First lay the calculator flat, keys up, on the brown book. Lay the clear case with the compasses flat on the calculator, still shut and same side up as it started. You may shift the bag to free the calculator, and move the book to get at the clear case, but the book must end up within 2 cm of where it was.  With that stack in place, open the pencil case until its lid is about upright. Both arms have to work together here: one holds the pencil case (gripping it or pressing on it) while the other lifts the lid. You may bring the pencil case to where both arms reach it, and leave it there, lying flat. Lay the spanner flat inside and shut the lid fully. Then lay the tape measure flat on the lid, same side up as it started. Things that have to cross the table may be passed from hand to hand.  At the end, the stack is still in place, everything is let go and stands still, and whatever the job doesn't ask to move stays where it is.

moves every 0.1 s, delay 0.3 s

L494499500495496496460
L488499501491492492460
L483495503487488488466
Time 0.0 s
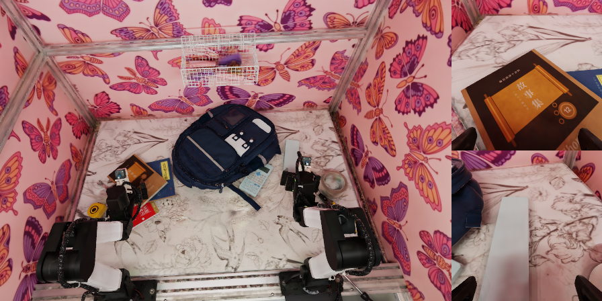C557 R566728376517546587598499481093 L401730366479543587598508520093

L479491504487485486486
R488497497497502501500 L478496499484484485493
R477495493494505503500 L478502494481483485500
R467490491492508504500 L479505492479484484500
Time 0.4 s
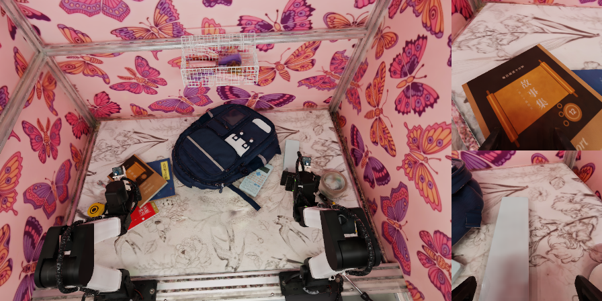C557 R566728376517546587598499481093 L399730368477552582597503525044

R467483492492511505500 L480503492480484484500
R471487489490515505500 L480505491479484484485
R475493484488516504500 L483511489478484483485
R475497481487517503500 L484512489477485482491
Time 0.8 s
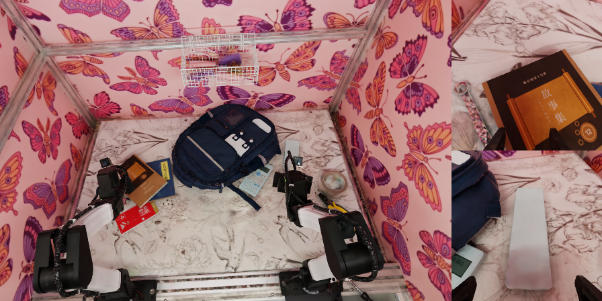C557 R556727374515552584598501482093 L392727369473566570591494541040

R476498480486517503500 L485510488478485482500
R476500481486517502500 L485508488478485482500
R477504480486517502500 L486508487478485482500
R477506478486517501500 L487508486478484481500
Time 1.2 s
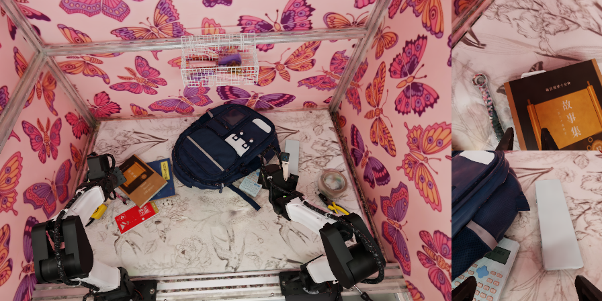C557 R543723371517561577597505475093 L385727370474580554582489556025

R477506478486516500500 L488508485478485482500
R489503482490513499500 L494507483483489486500
R493503483491512498500 L497506483484490487500
R495502484492511497500 L498505483485491487500
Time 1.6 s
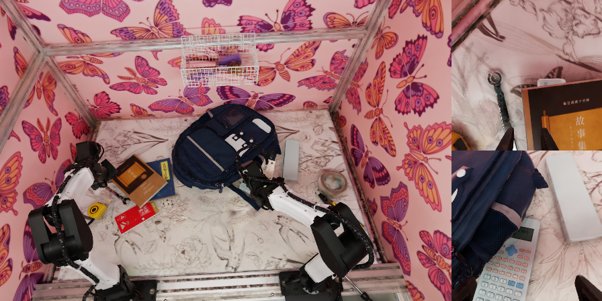C557 R530723368521572567593506464093 L378727371480591537570488570025

R489501487493510498500 L495503488486490488500
R492501489494508497500 L496504488488492490500
R496501489494507497500 L498504486489493490500
R498501490495506497500 L500503486489494491500
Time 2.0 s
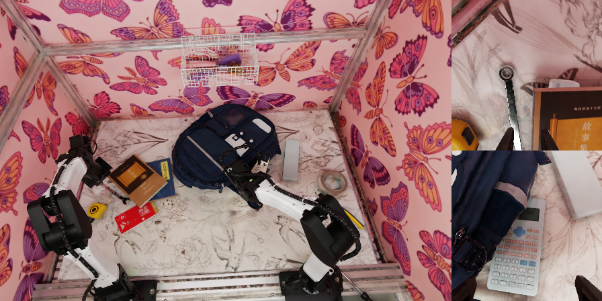C557 R523724364525578558590505456093 L375727370487596524562489578025

R496500491495505497500 L499502489491494492500
R495501491495504497500 L499502489491495493500
R495501491495503498500 L500503489491495493500
R496502491495503498500 L500503489491495493500
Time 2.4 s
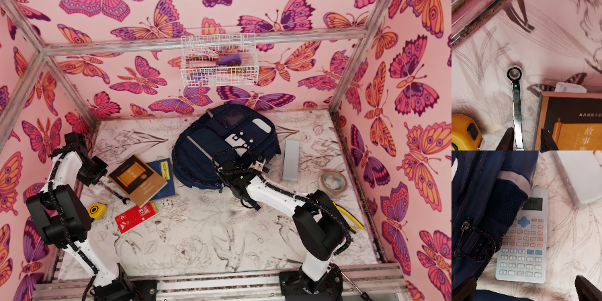C557 R520724363527580553587503450093 L373728369492598517556490582025

R496501491495503498500 L500503489492495493500
R498501493496502497500 L501502489493496494500
R501501493497501497500 L502502489494497495500
R504501493497501496500 L503501490495498495500
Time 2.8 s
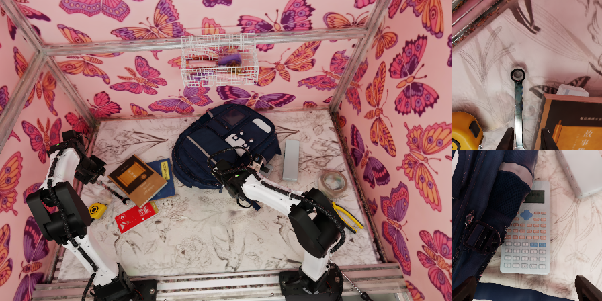C557 R517724362528582550585503448093 L372728369494599513553492585025

R504500494497501496500 L503502491495498496500
R504500495498500496500 L502502492496498496500
R503500495498500496500 L501502493496499497500
R502500496498500497500 L501501494497499498500
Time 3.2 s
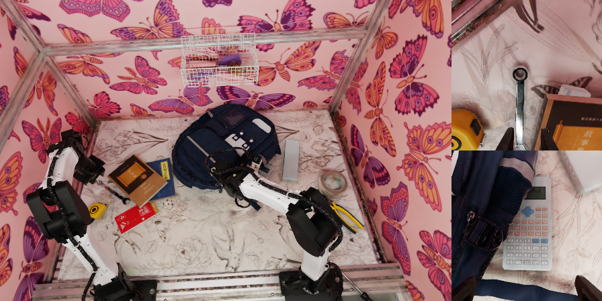C557 R516724361528582549585503447093 L372728369496599511551492585025

R502500498 L501500497
R502499500
R502499500
hold
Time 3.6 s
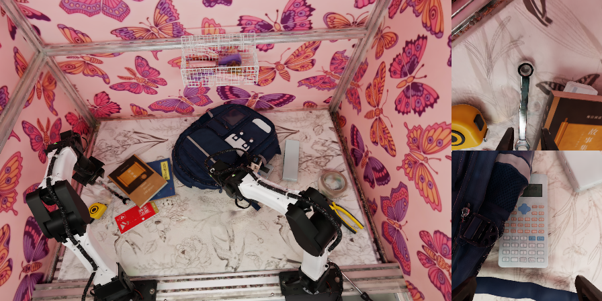C557 R517724360530583547585500447093 L372728367499600508550494586025

hold
R501499502
hold
hold
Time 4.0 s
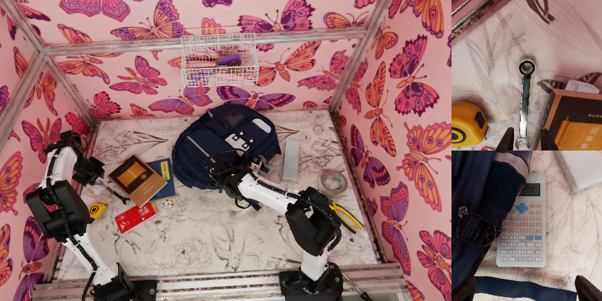C557 R517724360530583547585499447093 L372728367499600507550494587025

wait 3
L499500496500508501540
L499500491500515501540
L498500486500523501526
L498500480499527501506
L498495479500529502500
L498490481502530502500
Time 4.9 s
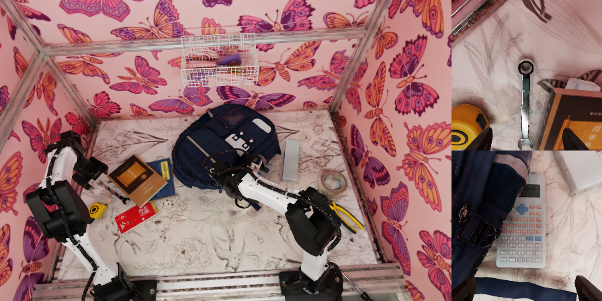C557 R517724360531583547585499447093 L372729366499600507555495583065

L498486482503531503500
L498487482503531503500
L499490481502531502500
L499491480501532502500
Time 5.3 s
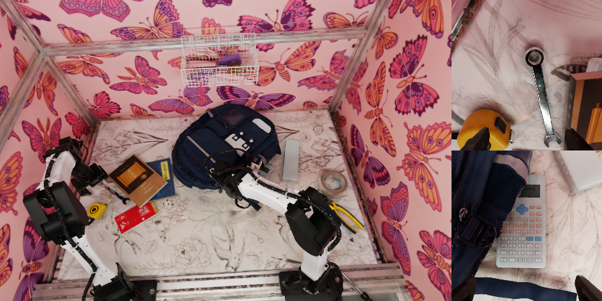C557 R517724360531583547585499447093 L372731360501600503574497567069

L498492480501532502500
L498491480501532502500
L498491479501531502500
L499491479501531503500
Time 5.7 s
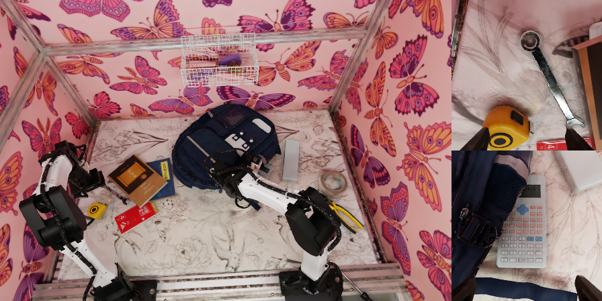C557 R517724360531583547585499447093 L371730355502600503590497544069

L499492478501532503500
L499492478501532503500
L497492479501532503500
L496493479501531503500
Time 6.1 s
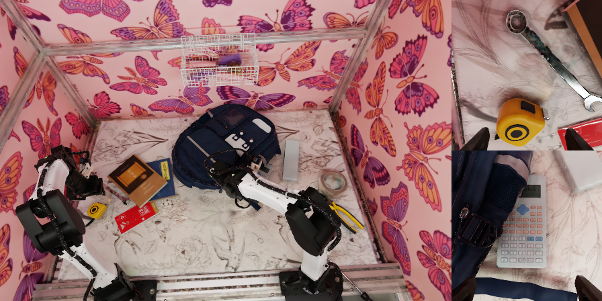C557 R517724360531583547585499447093 L371729350502600502599497517069

L496498479501531504500
L497502478500531504500
L497512483501526503500
L497518488501519503500
